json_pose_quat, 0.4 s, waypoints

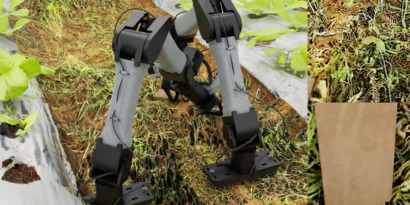R 423 -191 17, 11 -6 -99, 59 -80 12, 63. L 227 -242 47, -10 -73 -68, -99 13 1, 0. Camera -835 407 763, 81 -33 -49, -38 -93 0
{"right": {"position": [0.423, -0.191, 0.017], "rotation": [0.046, 0.947, 0.316, 0.044], "gripper": 0.063}, "left": {"position": [0.227, -0.242, 0.047], "rotation": [0.301, 0.607, -0.687, 0.261], "gripper": 0.000}}

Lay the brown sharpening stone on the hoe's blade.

{"right": {"position": [0.421, -0.190, 0.015], "rotation": [0.046, 0.946, 0.319, 0.044], "gripper": 0.020}, "left": {"position": [0.226, -0.236, 0.036], "rotation": [0.293, 0.615, -0.688, 0.251]}}
